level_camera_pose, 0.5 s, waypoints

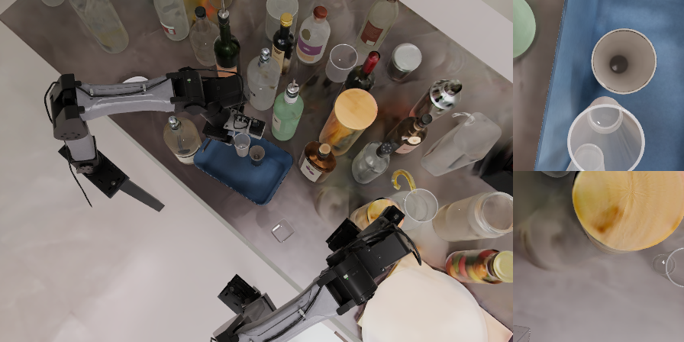R 231 928 54, 28 90 32, 74 1 -67, 70. L -45 1057 338, 36 92 -13, -35 1 -94, 54. Camera 1218, 1 98 22, 100 -1 0
R558732264528590532574501433070 L489764334536592487465501406054

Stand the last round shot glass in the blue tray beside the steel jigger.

R569750251534588534571500430069 L468748356537592491477499403054
